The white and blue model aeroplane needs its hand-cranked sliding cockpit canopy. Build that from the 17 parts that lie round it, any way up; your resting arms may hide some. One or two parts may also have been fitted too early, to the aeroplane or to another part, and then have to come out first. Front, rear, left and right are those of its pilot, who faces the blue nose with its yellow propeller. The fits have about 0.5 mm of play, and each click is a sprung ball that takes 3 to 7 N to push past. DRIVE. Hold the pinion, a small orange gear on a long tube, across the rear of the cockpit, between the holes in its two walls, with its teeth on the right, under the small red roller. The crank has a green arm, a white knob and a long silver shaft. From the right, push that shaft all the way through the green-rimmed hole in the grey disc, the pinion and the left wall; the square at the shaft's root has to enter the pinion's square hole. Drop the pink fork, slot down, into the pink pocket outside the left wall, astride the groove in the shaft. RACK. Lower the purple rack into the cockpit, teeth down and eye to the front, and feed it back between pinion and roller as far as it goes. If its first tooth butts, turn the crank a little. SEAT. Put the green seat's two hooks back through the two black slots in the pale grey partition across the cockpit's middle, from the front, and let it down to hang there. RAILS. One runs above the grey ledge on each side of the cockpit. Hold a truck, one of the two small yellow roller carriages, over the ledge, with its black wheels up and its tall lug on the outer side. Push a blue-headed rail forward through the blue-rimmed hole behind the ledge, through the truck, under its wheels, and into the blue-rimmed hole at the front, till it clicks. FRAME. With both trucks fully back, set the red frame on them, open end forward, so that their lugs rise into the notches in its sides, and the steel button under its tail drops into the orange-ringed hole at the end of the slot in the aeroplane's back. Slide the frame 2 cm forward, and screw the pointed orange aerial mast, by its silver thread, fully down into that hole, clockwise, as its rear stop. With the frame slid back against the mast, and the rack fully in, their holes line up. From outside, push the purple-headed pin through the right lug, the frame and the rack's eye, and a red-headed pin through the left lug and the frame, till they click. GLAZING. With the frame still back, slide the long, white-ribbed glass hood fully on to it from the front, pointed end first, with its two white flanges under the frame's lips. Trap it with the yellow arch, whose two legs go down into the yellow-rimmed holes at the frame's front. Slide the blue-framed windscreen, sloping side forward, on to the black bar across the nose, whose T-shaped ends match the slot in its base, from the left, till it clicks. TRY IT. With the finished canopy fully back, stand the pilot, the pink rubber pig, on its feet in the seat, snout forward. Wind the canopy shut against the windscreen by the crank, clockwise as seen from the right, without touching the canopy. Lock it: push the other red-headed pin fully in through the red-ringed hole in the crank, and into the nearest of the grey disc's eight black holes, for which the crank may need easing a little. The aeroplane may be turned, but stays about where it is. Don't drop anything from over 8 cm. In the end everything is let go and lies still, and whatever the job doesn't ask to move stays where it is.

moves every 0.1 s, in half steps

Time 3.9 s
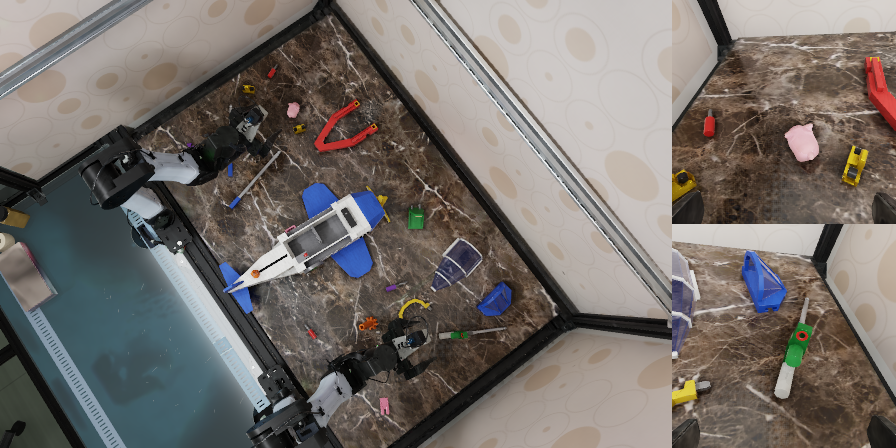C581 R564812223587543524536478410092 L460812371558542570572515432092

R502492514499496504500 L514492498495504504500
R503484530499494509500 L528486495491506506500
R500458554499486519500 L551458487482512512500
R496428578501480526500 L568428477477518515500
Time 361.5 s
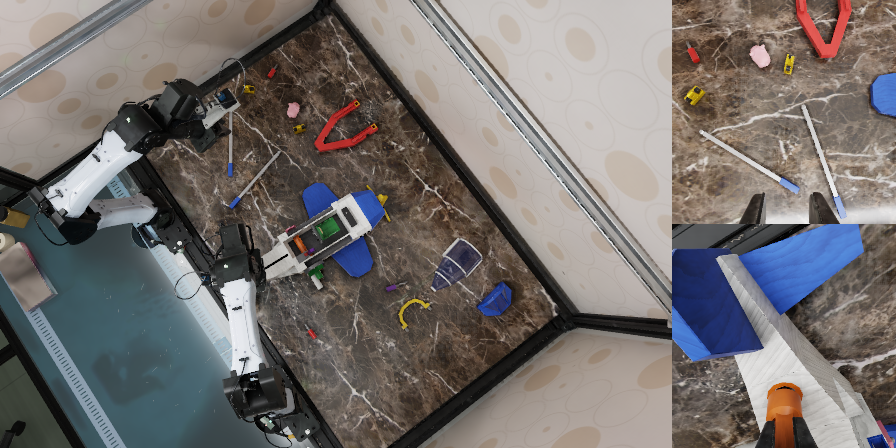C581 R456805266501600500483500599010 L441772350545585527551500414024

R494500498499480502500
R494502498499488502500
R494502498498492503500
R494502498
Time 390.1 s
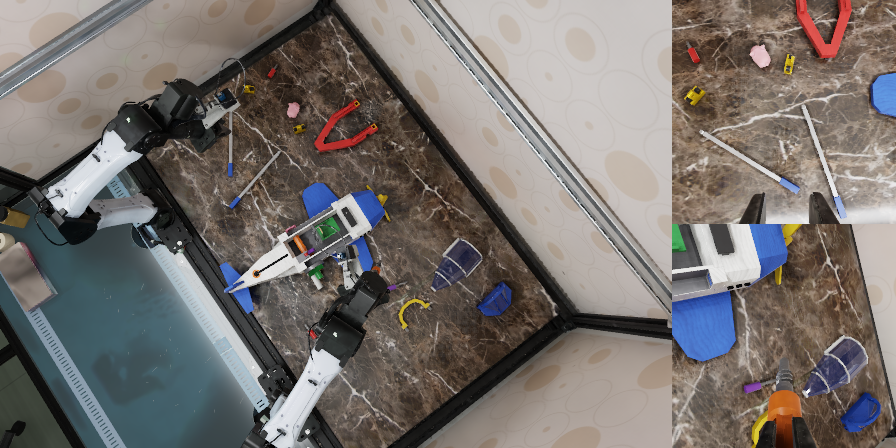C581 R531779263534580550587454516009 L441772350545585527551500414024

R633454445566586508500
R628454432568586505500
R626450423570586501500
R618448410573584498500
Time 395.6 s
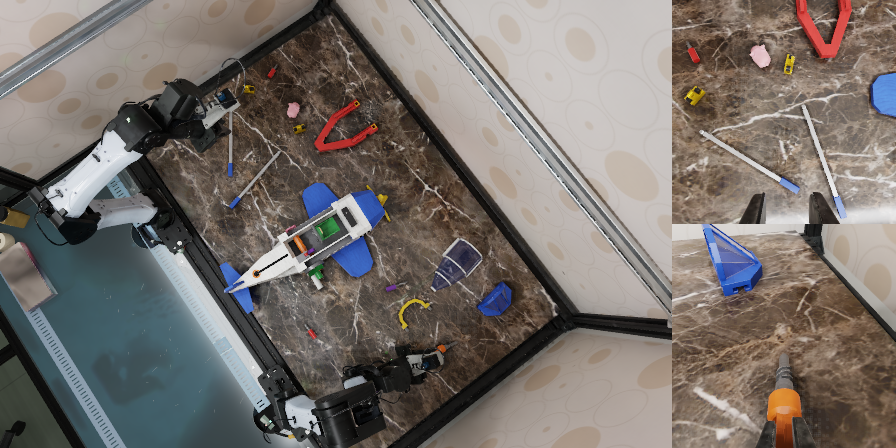C581 R574829215586540531534499406009 L441772350545585527551500414024

hold
R498500496
R496500495
R496500495500502500525
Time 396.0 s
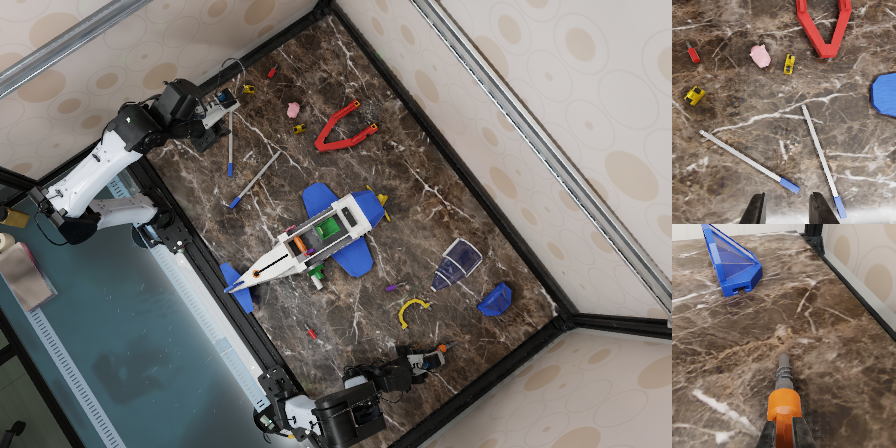C581 R574829215586541531534499406013 L441772350545585527551500414024

R496500495500502500525
R499494494501502498517
R501488496
R503486495502502494500
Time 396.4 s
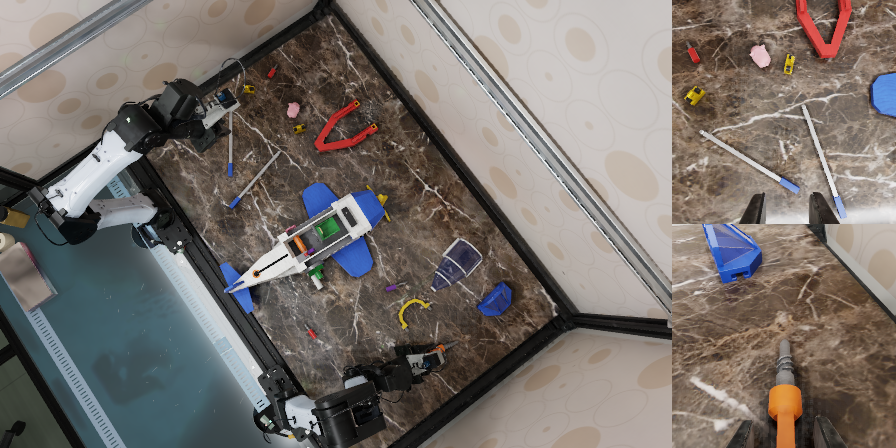C581 R573831214584544531534500406033 L441772350545585527551500414024

R505482496503502492500
R505482496503502492500
R505480496504502491500
R505480496504502491500
R504480498504502491500
R504480498504502491500
R505480496504502491500
R505480496504502491500
R505480496504502491500
R504480498504502491500
R505480496504502491500
R505480496504502491500
R505480496504502491500
R504480498504502491500
R504480498504502491500
R504482498503502492500
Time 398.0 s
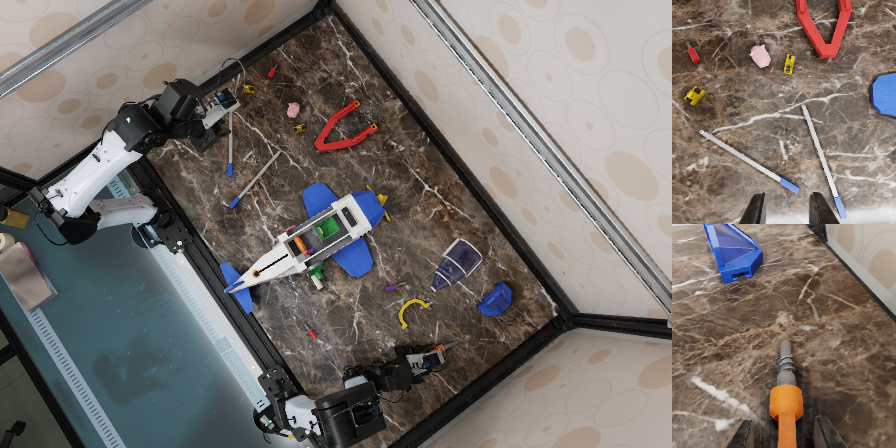C581 R573831215584544531535500406033 L441772350545585527551500414024

R504482498503502492500
R504484498503502492500
R505484496503502492500
R505482496503502492500
R505482496503502492500
R504484498503502492500
R504482498503502492500
R504482498503502492500
R505484496503502492500
R505484496503502492500
R501476496503502492500
R496468495503502492500
R487446493503502492500
R483424490503502492500
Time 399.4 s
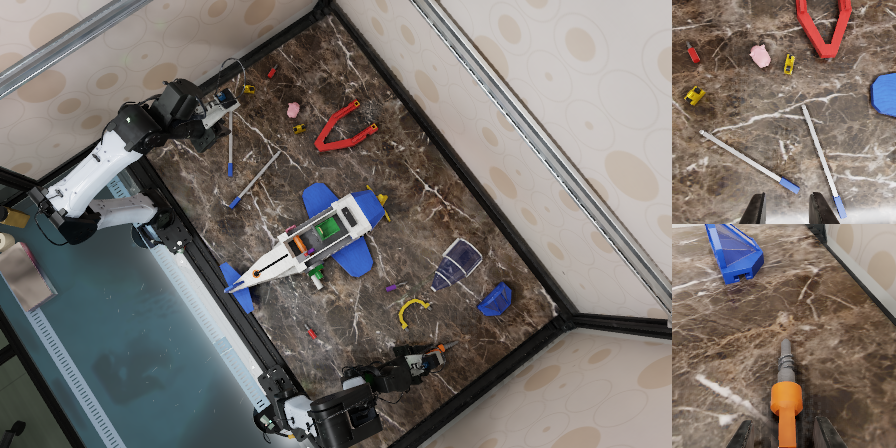C581 R572828214584544531535500406033 L441772350545585527551500414024

R477404488503502492500
R472404485
R470432486
R470462486498502506500
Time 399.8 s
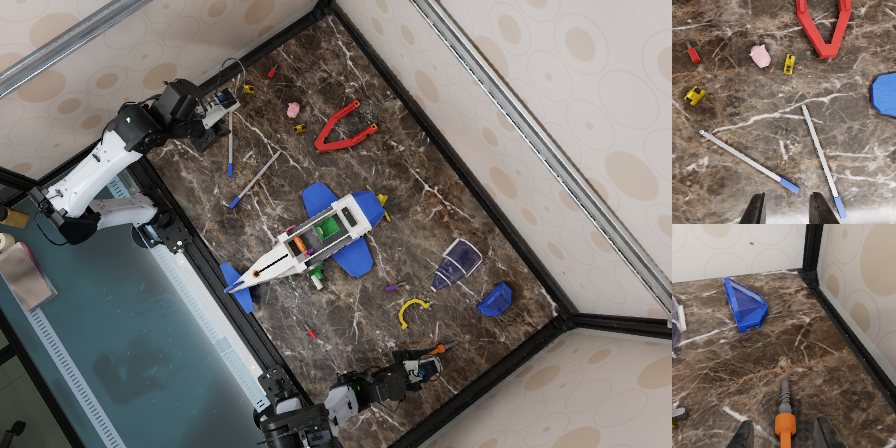C581 R569810214587537532535500406033 L441772350545585527551500414024

R479498488496502509500
R485510490496502509500
R491508491
R496498492
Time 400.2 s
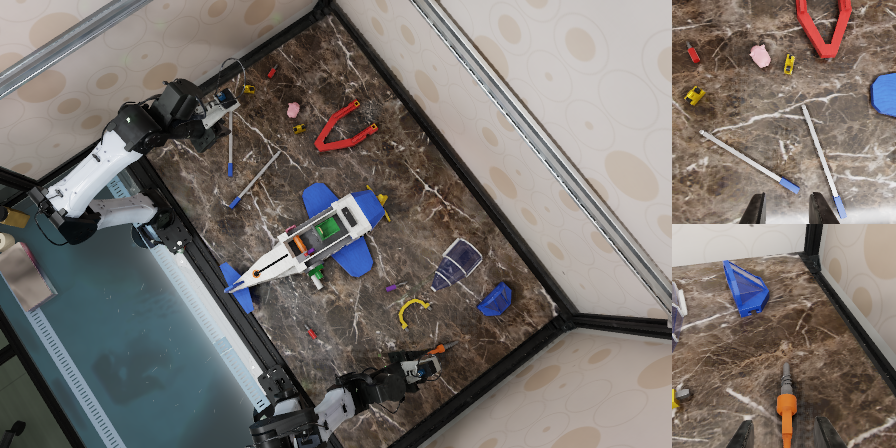C581 R567812213585543532535500406033 L441772350545585527551500414024

R499488494
R501484496502502494500
R502482494502502494500
R502482494501502491500
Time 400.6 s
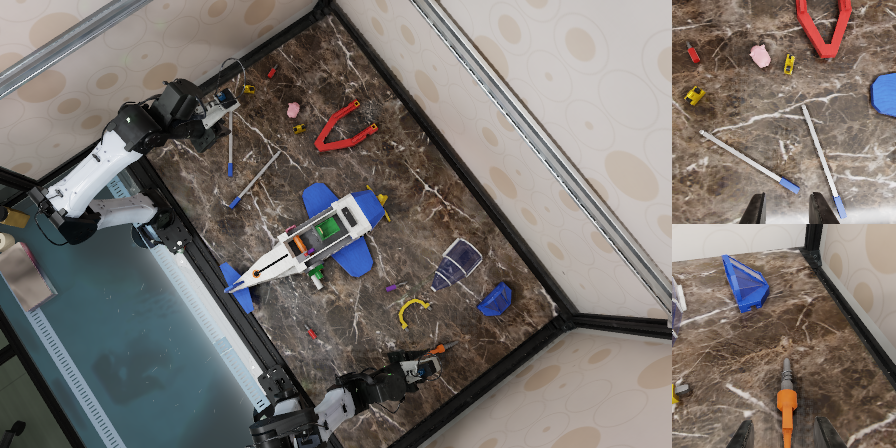C581 R567813213584544532535500406033 L441772350545585527551500414024

R502480494501502491500
R503480495501502491500
R503480495501502491500
R503480495501502491500
R502480494501502491500
R503480495501502491500
R502482494503502492500
R503482495503502492500
R503482495503502492500
R503482495503502492500
R503482495503502492500
R503482495503502492500
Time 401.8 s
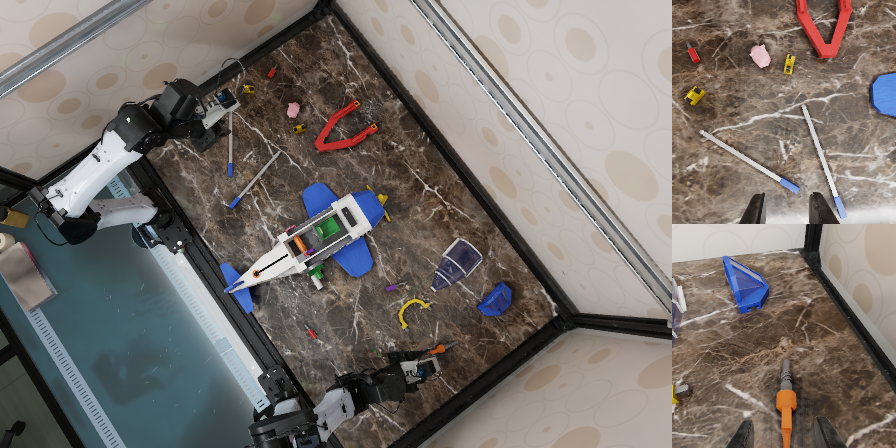C581 R567813213585543531535500406033 L441772350545585527551500414024

R502484497503502492500
R502488497
R501494498
R501496498
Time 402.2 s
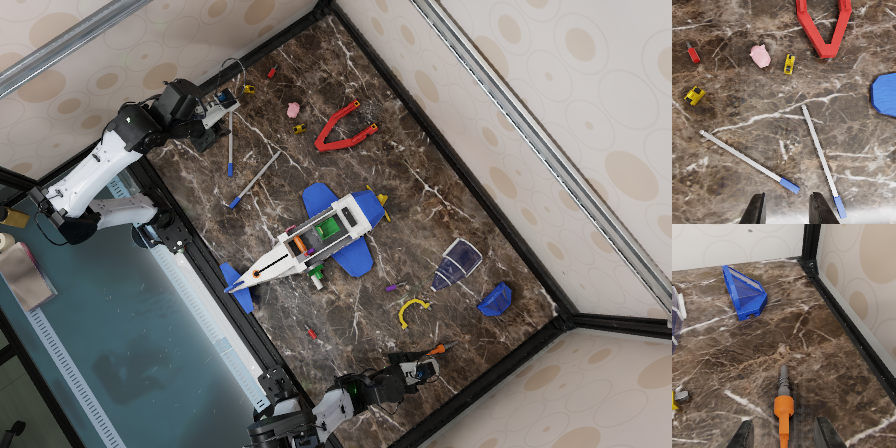C581 R567811212586541531535500406033 L441772350545585527551500414024

hold
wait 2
L500516493495498504500
L502530487491494509500
L504562474481488516500
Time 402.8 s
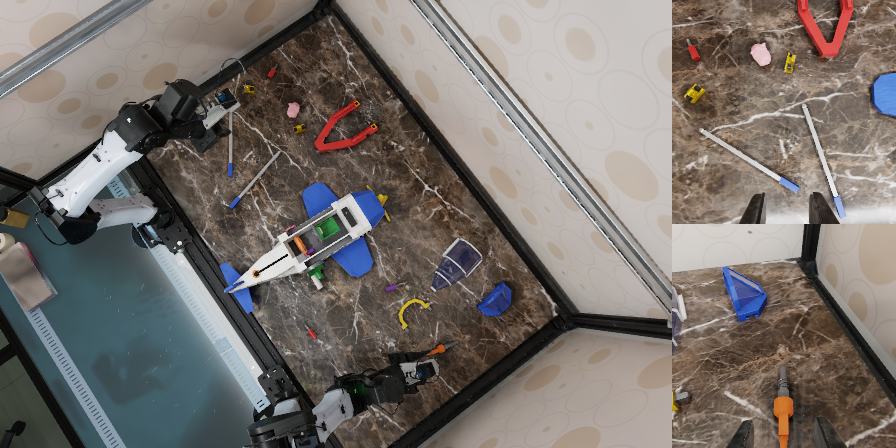C581 R567811212586540531534500406033 L441773350544586526552499415024

L505592462473482525500
L505618452465476532505
L503628448463470535505
L502630445462464536506
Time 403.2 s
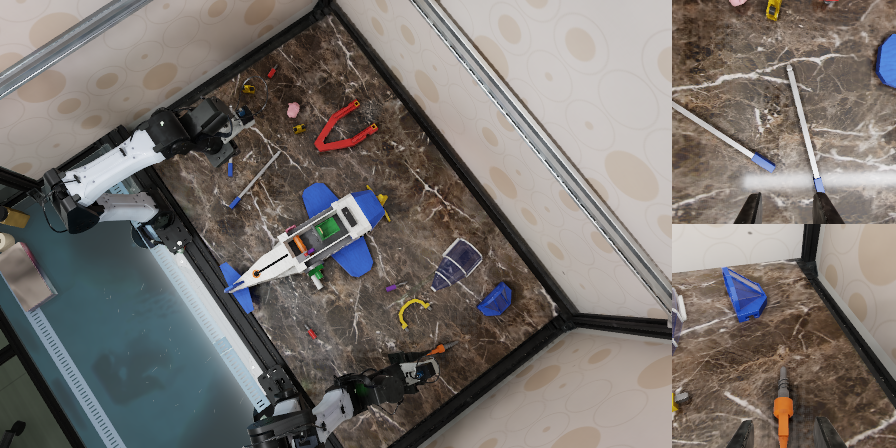C581 R567811212586540531534500406033 L443791342527595513559494419029

L504628446462462536500
L506626450464462536500
L506624450466462534500
L505606459475472521500
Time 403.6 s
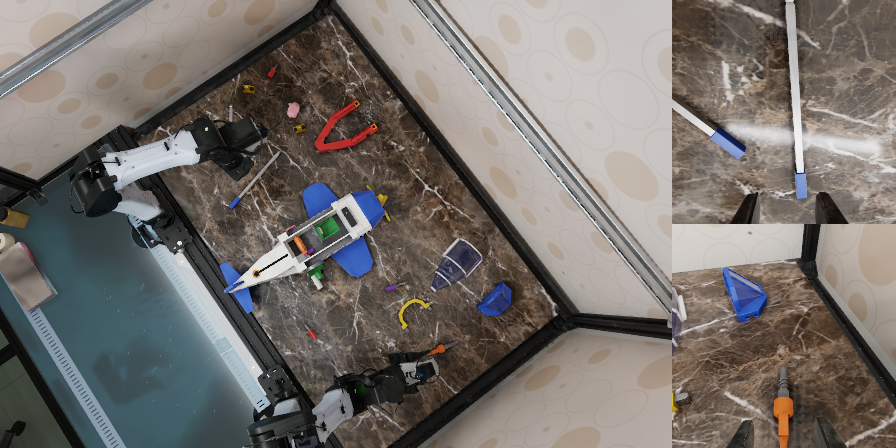C581 R567811212586540531534500406033 L444811335506600498572494431031

L504584471485480511500
L503554482492488501500
L504536488496492499500
L503526490494496501500
